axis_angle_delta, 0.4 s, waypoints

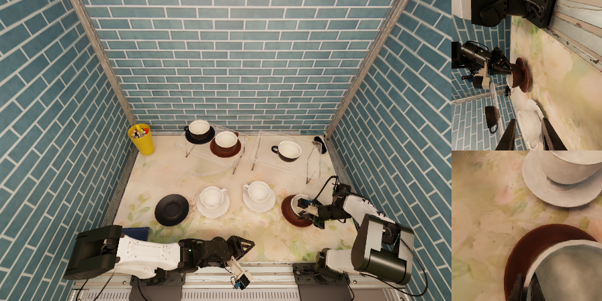R 203 -264 63, 19 63 -75, 97 -26 3, 11. L 69 -32 123, 28 -87 -41, -12 39 -91, 27. Camera -132 57 892, 65 -1 -76, -1 -100 0

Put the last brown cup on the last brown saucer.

right position: -0.2 0.5 -0.1; rotation: 0.90 0.43 0.00 2.6; gripper: 0.0
left position: 0.0 0.0 0.0; rotation: -0.12 -0.97 -0.19 0.2; gripper: 2.8
